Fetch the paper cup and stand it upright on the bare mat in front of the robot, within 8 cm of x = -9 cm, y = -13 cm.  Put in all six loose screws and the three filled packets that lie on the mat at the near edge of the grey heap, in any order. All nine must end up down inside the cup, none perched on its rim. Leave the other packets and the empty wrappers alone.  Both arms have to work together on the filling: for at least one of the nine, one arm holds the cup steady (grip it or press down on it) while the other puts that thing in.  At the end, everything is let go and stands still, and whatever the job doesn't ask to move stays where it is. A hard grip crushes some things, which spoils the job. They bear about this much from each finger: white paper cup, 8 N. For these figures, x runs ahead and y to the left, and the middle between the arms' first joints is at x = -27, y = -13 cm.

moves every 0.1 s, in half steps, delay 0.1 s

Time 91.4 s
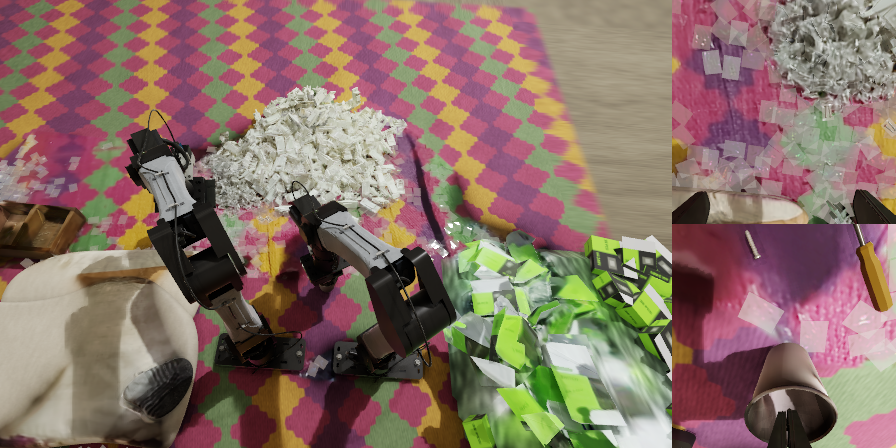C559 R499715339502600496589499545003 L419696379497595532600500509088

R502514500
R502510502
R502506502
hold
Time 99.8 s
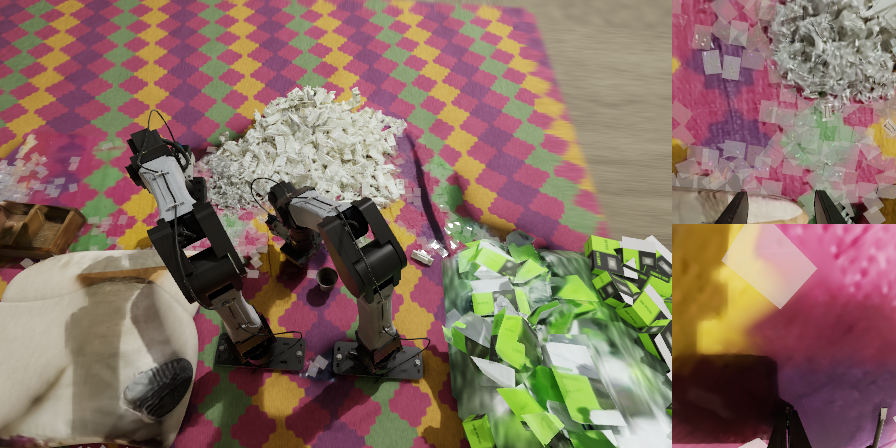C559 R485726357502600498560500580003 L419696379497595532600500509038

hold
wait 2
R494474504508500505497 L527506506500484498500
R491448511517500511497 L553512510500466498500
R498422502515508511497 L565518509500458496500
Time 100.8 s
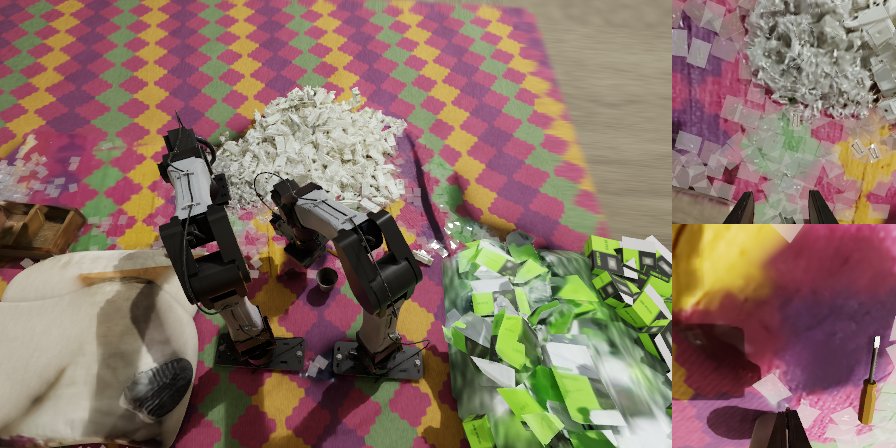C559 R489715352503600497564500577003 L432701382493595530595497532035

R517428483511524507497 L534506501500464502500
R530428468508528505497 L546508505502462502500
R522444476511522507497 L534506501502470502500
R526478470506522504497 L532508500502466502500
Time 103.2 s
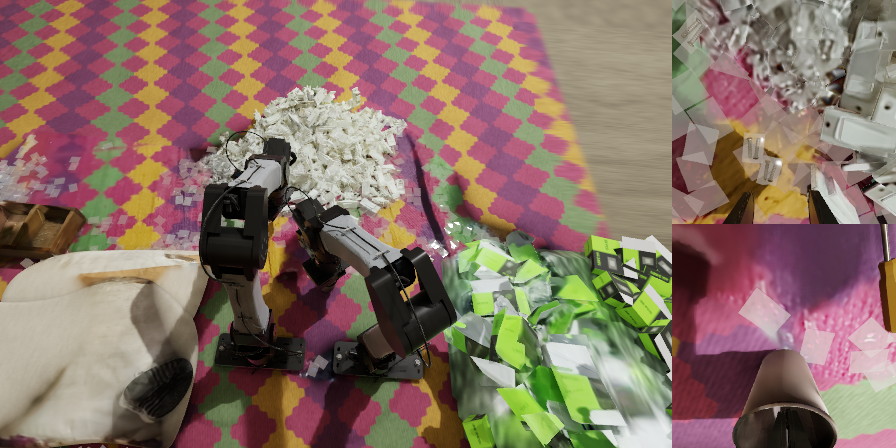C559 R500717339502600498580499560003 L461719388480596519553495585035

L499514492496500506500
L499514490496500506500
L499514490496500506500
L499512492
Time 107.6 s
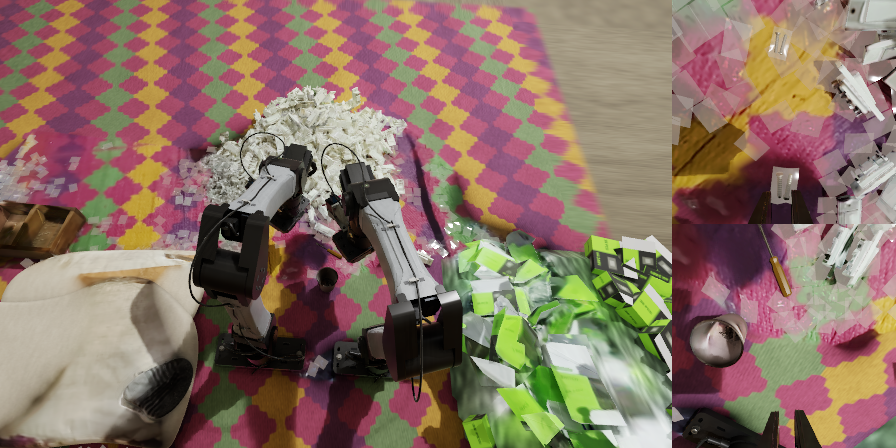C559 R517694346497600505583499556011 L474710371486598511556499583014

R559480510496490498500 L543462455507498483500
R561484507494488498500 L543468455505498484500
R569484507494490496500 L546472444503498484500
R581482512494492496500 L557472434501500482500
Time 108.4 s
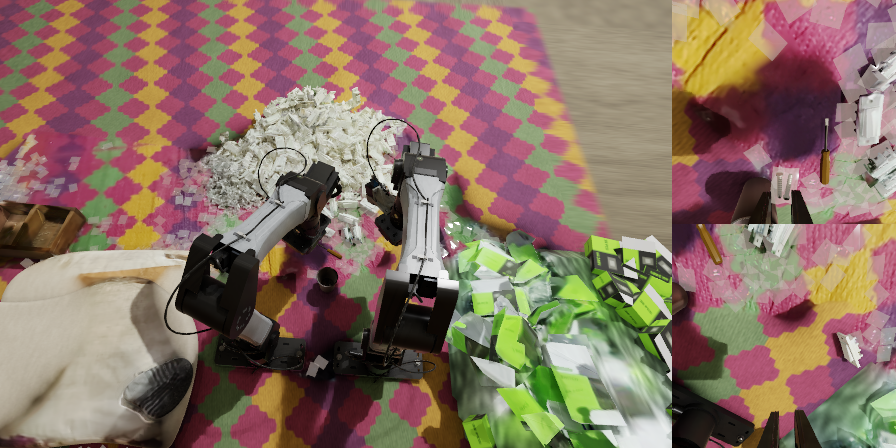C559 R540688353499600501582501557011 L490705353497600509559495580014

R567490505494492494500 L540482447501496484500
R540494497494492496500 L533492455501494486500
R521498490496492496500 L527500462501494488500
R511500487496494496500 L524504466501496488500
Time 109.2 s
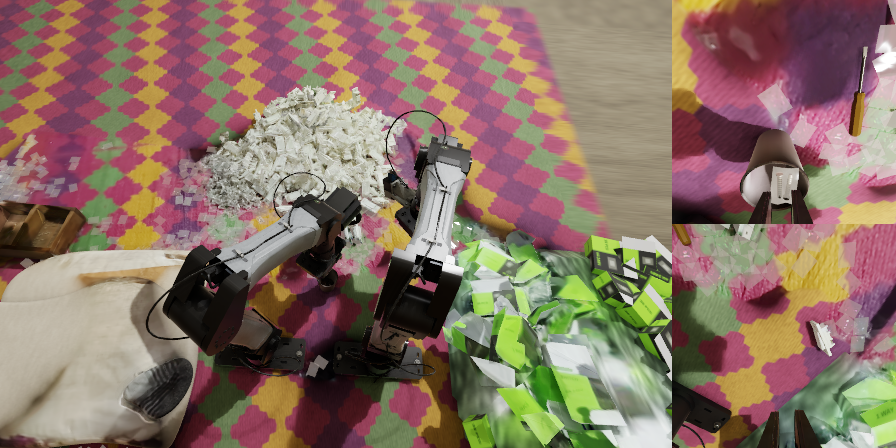C559 R547686354499600500580501560011 L498708341502600506559494581014

R506500494 L515494485503498490500
R502500496 L515494487503498490500
L515494487505498490500
L511490491505498490500
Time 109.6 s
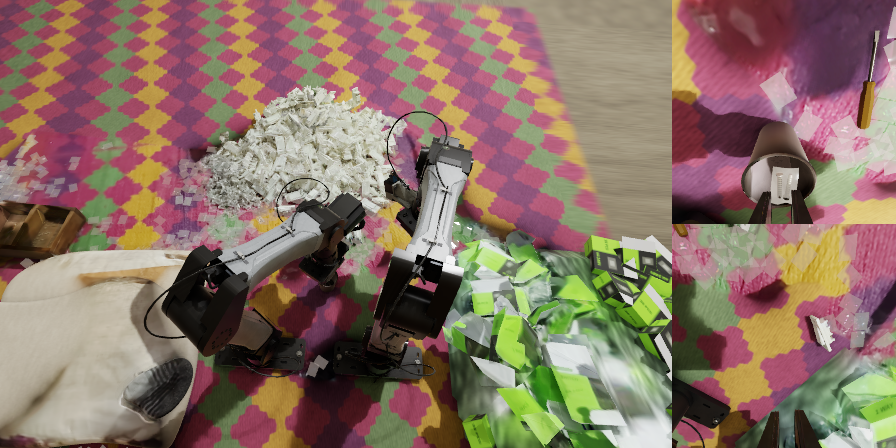C559 R548686353501600498580501560011 L500709339503600505559494581014

L508488493505498492500
L506486498505498492500
L504486500505500492500
L504486500505500492500
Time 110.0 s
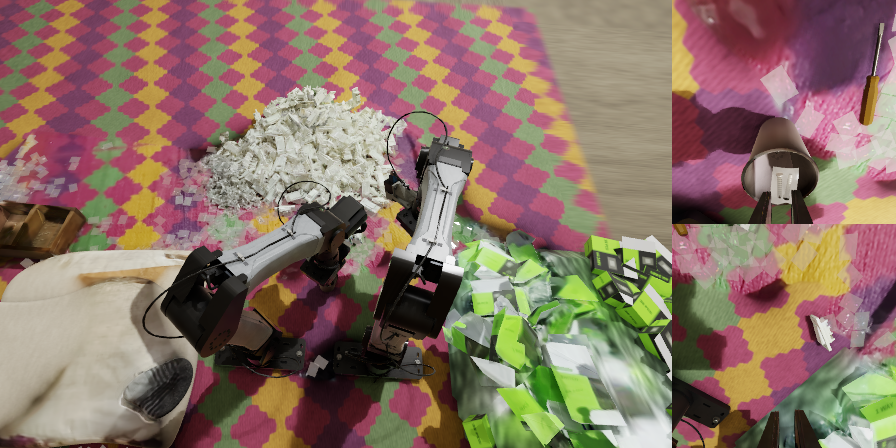C559 R548686353501600498580501560011 L500709339503600505558494581014

L504486500505500492500
L504490500504500494500
L502496500
hold
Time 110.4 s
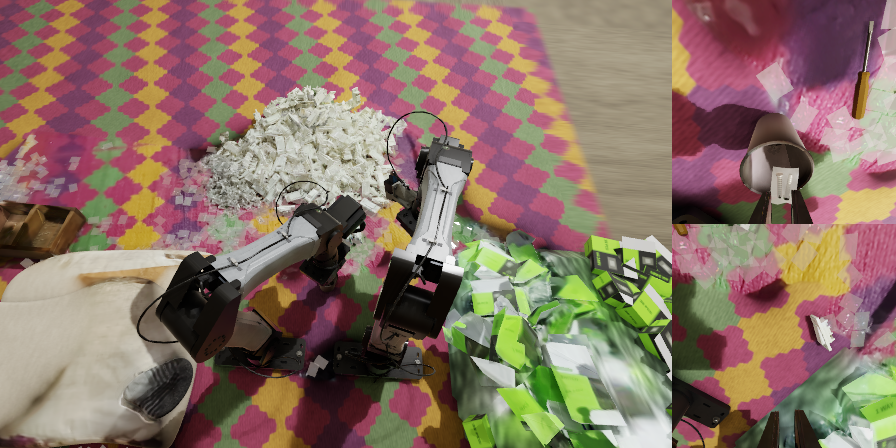C559 R548686353501600498580501560011 L501708339506600508558490581014

hold
hold
L504502500
L508506501498500502500
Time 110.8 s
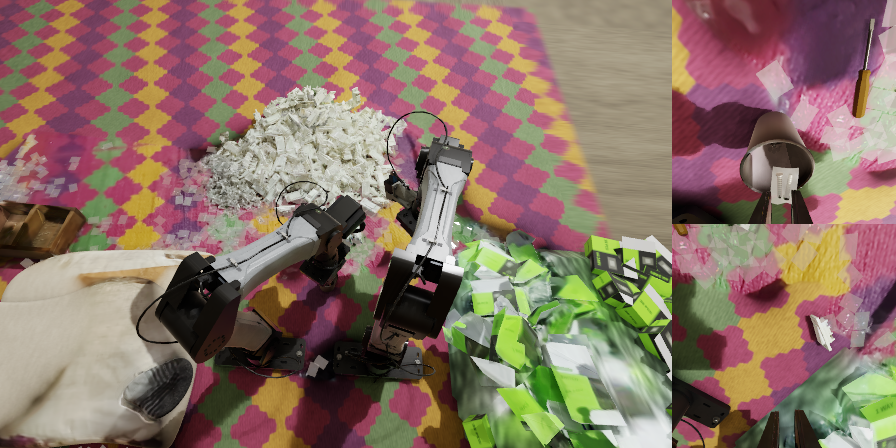C559 R548686353501600498580501560011 L501708339507599508558490581014

L512510499496500502500
L514512499494500504500
L510514499492500507500
L506516500492500507500
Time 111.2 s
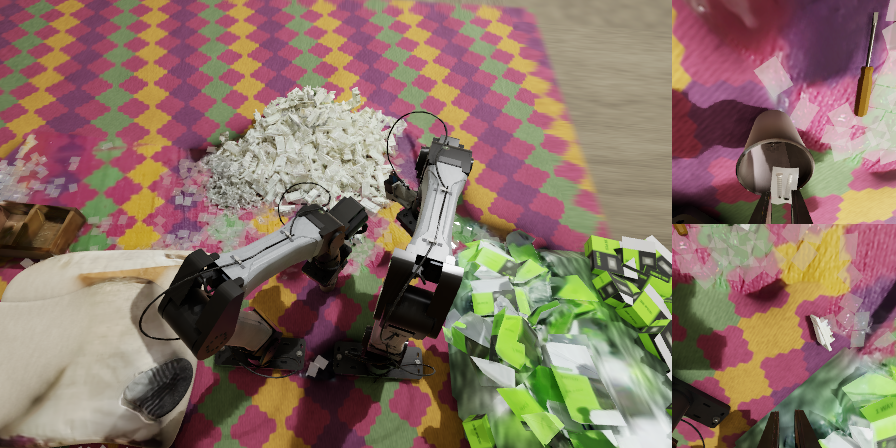C559 R548686353501600498580501560011 L502709338505600505558493581014

L506514502492500507500
L506514502494500506500
L506514502494500506500
L504514502494500506500
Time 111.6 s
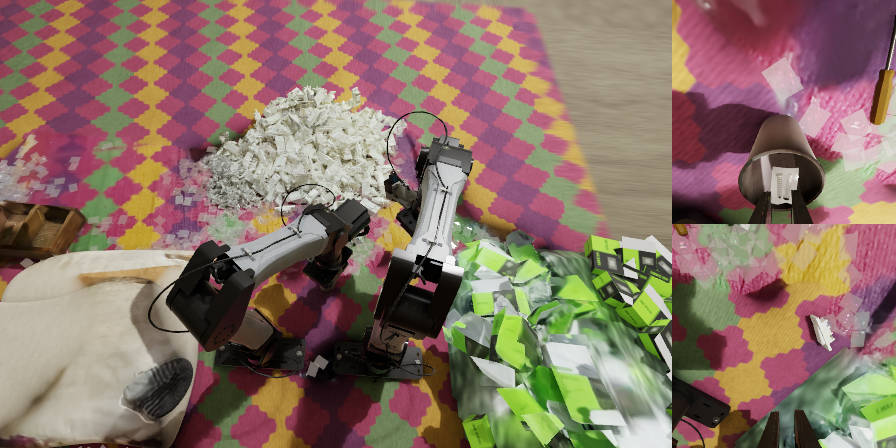C559 R548686353501600498580501560011 L502712337502600502558497581014

L504516502493500509500
L504516502493500509500
L504510504494500504500
L506502506
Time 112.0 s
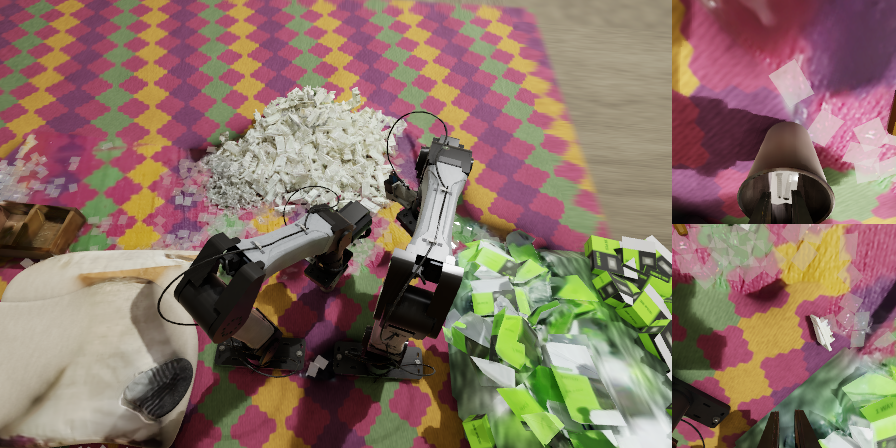C559 R548686353501600498580501560011 L501715337498600498558503581014

L506500506
L506500506
L506500506
L506500506
L507498508
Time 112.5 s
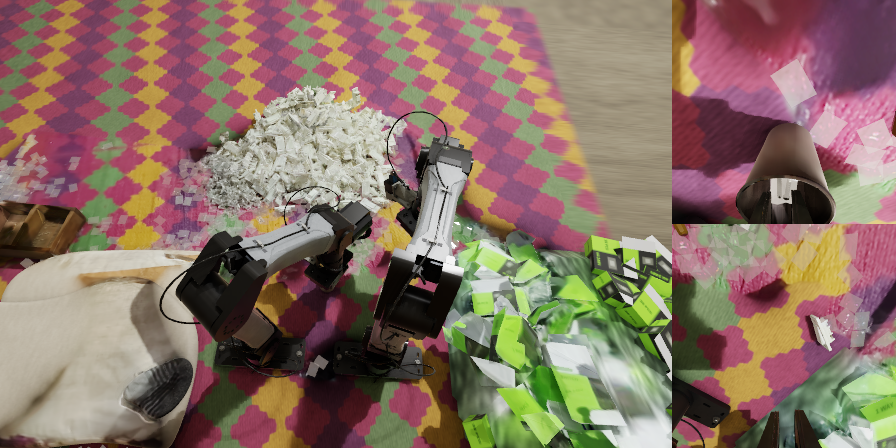C559 R548686353501600498580501560011 L501715336498600497558504581014

L507496508
L506494506
L504496504
hold
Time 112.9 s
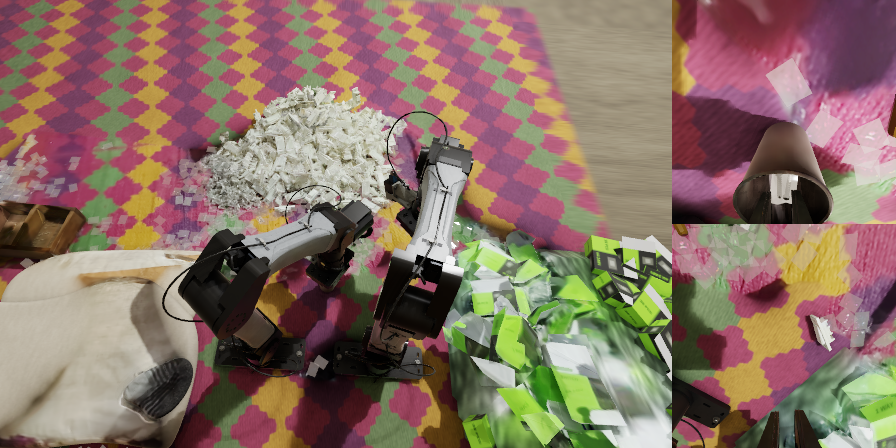C559 R548686353501600498580501560011 L502715337498600497558503581014

hold
hold
hold
L502500502500500500514
L504500504500500500505
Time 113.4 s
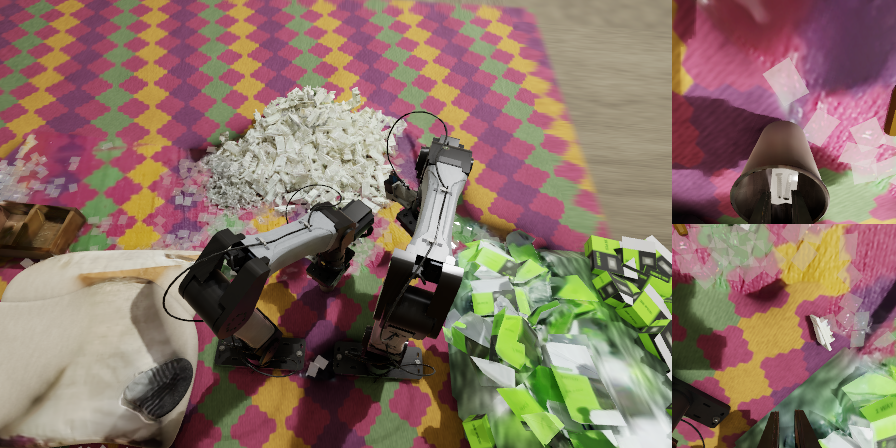C559 R548686353501600498580501560011 L502715338498600497558503581019

L507472508511500491500
L511444511523500480500
L490434529523502484500
L465438545518502497500
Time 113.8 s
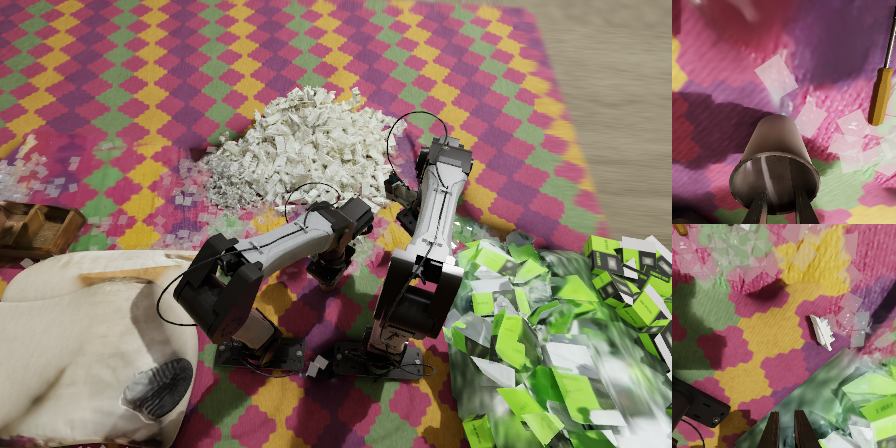C559 R548686353501600498580501560011 L504709340506600505558493581019

L452456550511502507500
L440476557509504511500
L434486561509506513500
L428496562507508517500
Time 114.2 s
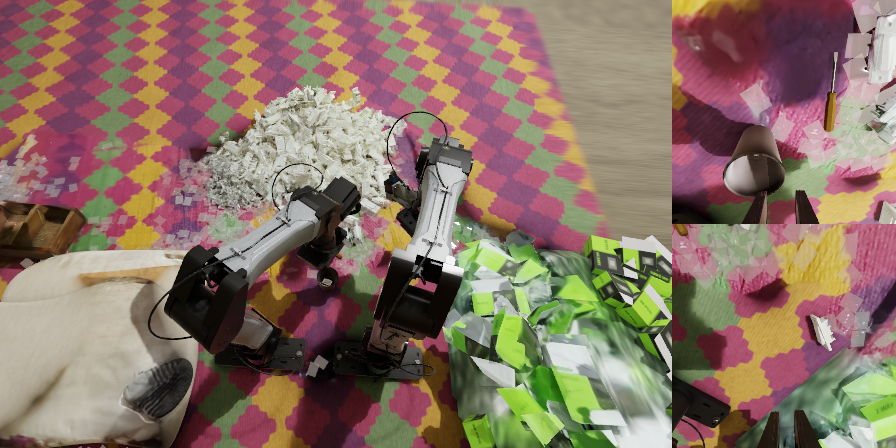C559 R548686353501600498580501560011 L497703348504599509556490582019

L426500562507510517500
L425504564507510519500
L424504562505510520500
L427506564507510517500
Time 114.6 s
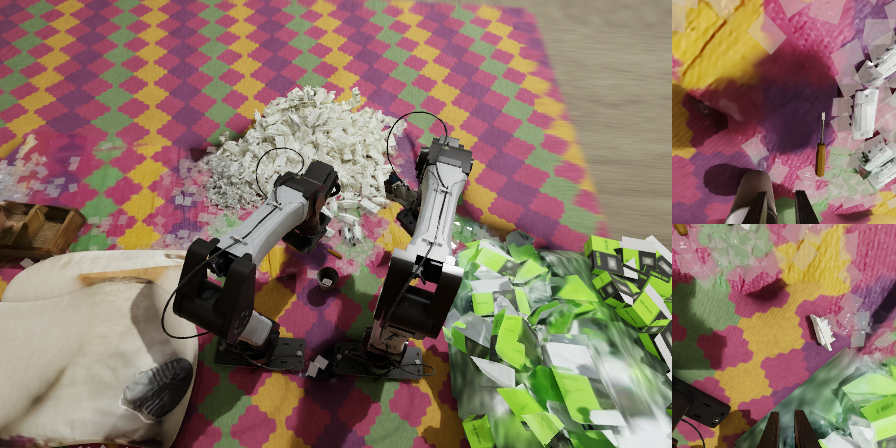C559 R548686353501600498580501560011 L488704356498599510557493582019

L425508566507510517500
L424510562507510517500
L426514562505510520500
L424516560505510520500
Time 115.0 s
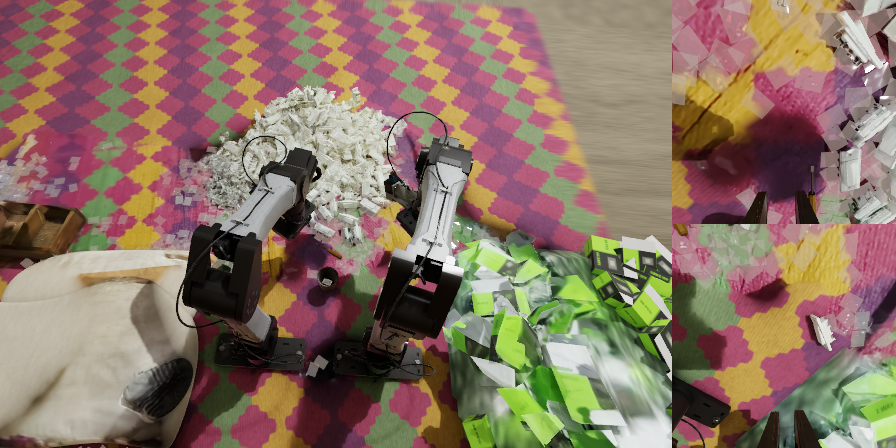C559 R548686353501600498580501560011 L478706367493599514558493581019

L426516560505508520500
L424520558503508520500
L426522556503506520500
L430524551503506518500
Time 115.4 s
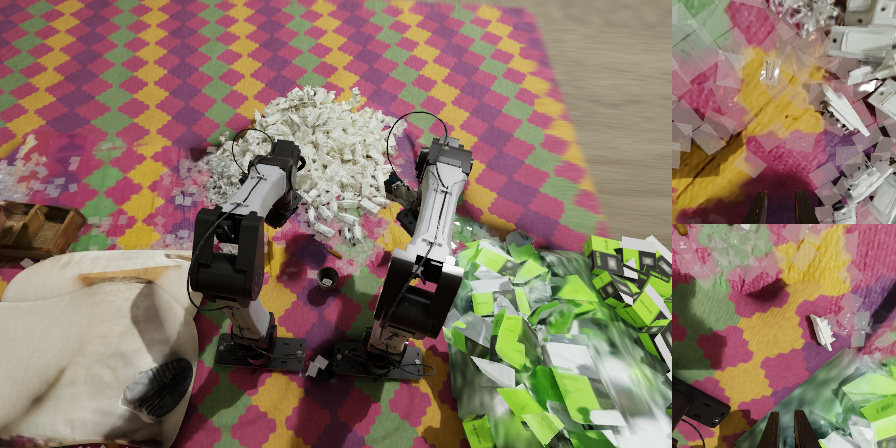C559 R548686353501600498580501560011 L467710379486597517561494579019

L444518534501506516500
L456520525501506512500
L463522521501504510500
L463524517501502510500
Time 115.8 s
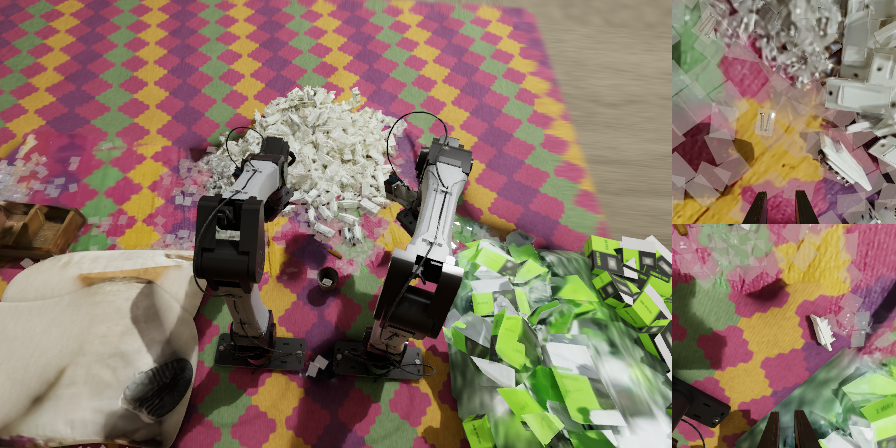C559 R548686353501600498580501560011 L462714384483597519562495578019

L467524511499502508500
L468522506499502508500
L470522502497500508500
L472522500496500506500
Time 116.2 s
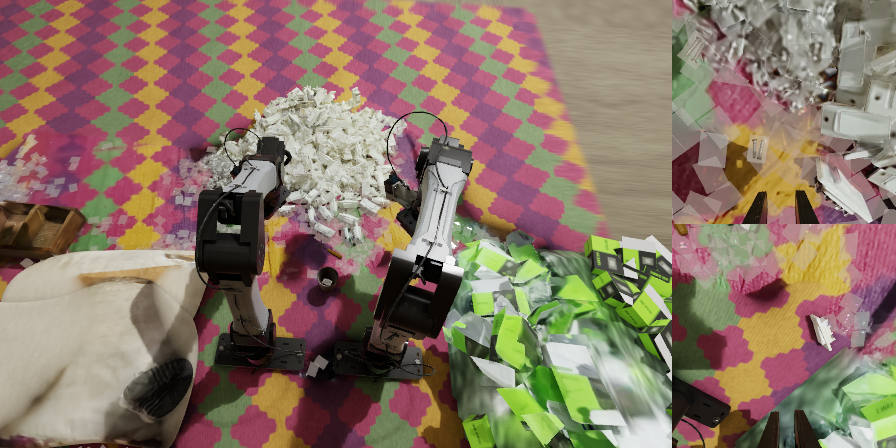C559 R548686353501600498580501560011 L459717387482596521563495578019

L474522500496500506500
L474520500496500506500
L476520496496500506500
L478514496496500506500
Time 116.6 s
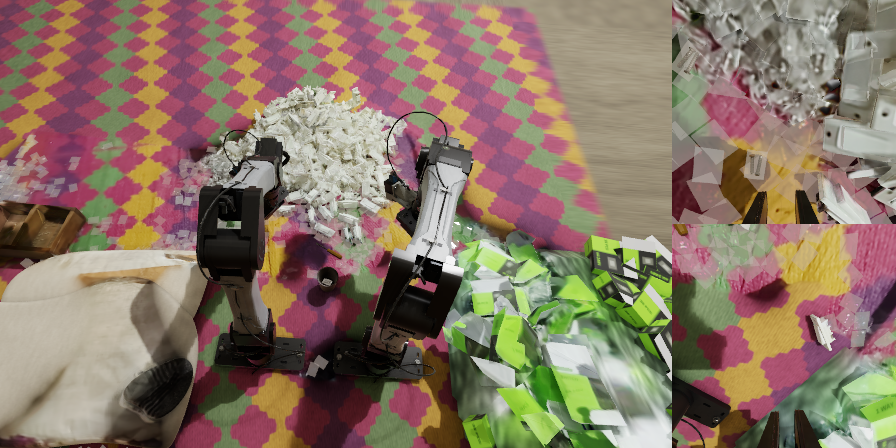C559 R548686353501600498580501560011 L458719389481596521563495577019

L479510492496500506500
L481510491496500506500
L481508491496498506500
L481510491496498506500
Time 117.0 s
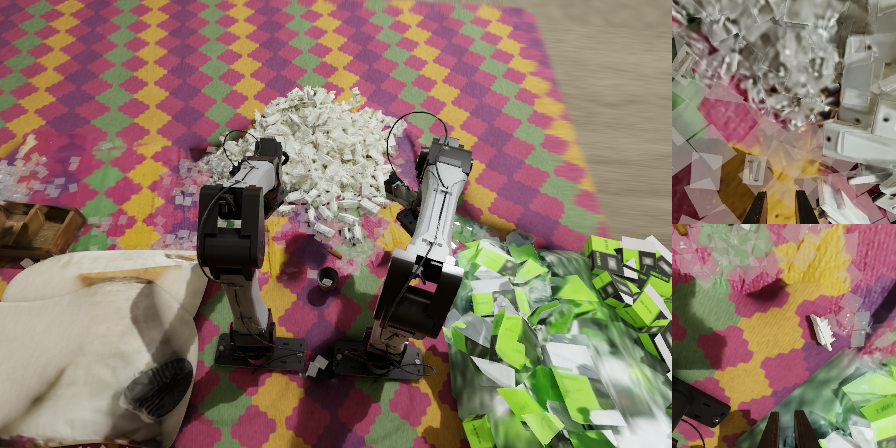C559 R548686353501600498580501560011 L458719389481596521563495577019

L481510491496498506500
L483508491
L489508491
L495508490
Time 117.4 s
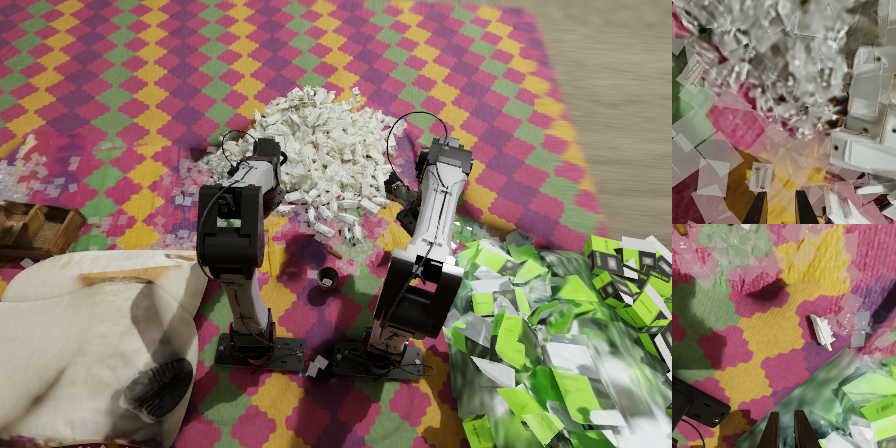C559 R548686353501600498580501560011 L456720389479596521563497578019

L497506492
L500504494
hold
hold
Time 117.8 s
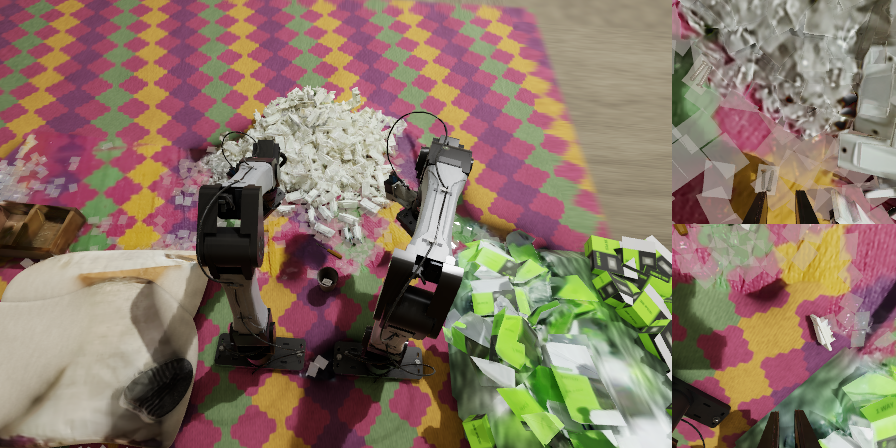C559 R548686353501600498580501560011 L455720388478596520563498578019

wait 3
L498500498500512500510
L494502498500524500510
L492500497500534500505
L496494498500540500500
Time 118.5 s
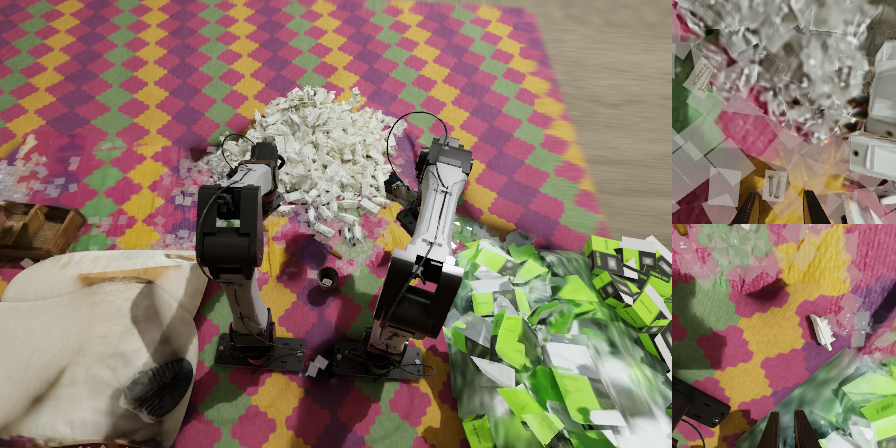C559 R548686353501600498580501560011 L453723387479596520568500573028

L502494500500532498500
L508492503502522498500
L509490507504512496500
L508492505502508496500
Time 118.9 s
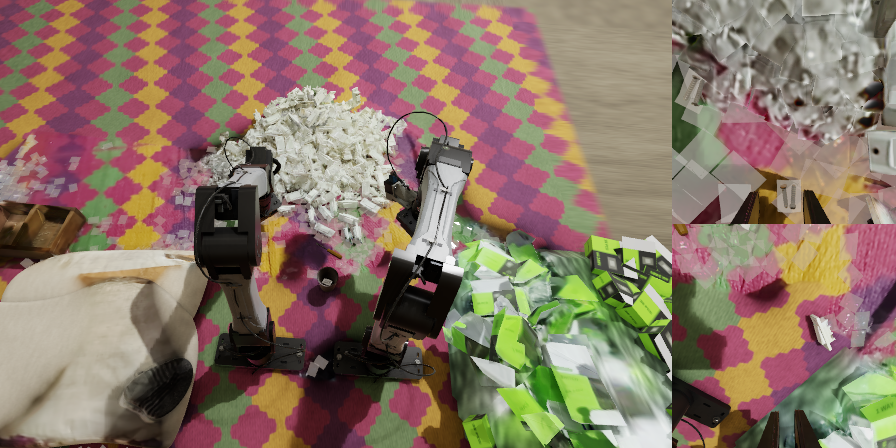C559 R548686353501600498580501560011 L453724386481596519577503564028

L508498505502504496500
L508496505
L508496505
L508496505
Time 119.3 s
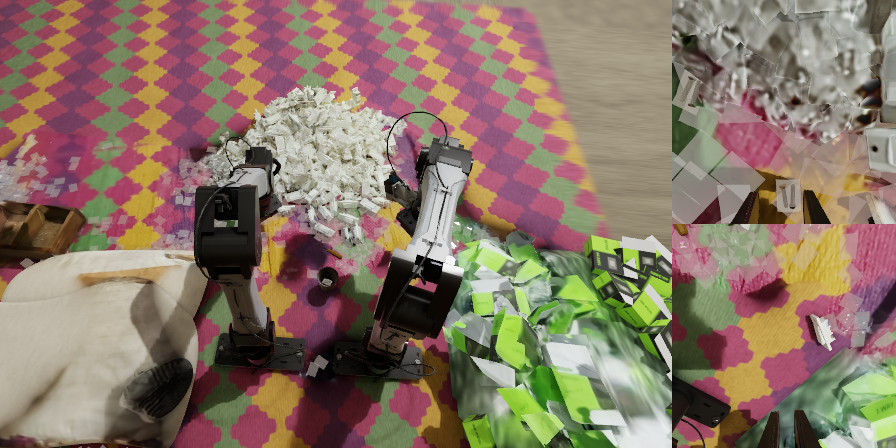C559 R548686353501600498580501560011 L453724386481596519577503563028

L508496505
L508496505
L508496505
L506496506
L504496506
L504496506
L502496504
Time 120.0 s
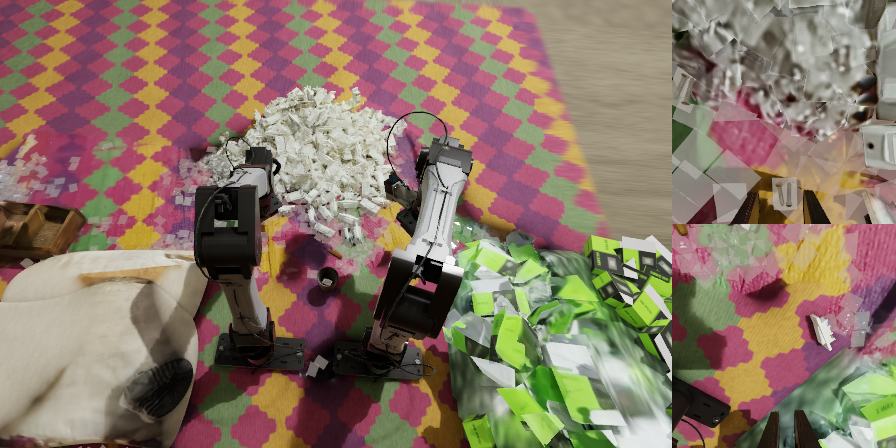C559 R548686353501600498580501560011 L453724386483597519578501563028

L500496504
L500496504
L500496504
L500496504
L500496502
L500496502
L500496502
L500496502
L500496502
L500496502
L500496502
L500496502
L500496502
L500496502
L498496502
L498502500498500500500
L500508500
L502512498496500500500
L500512498
L500512498
L500512498
L500512498
L498512498
L498512498
L500512498
L500508498
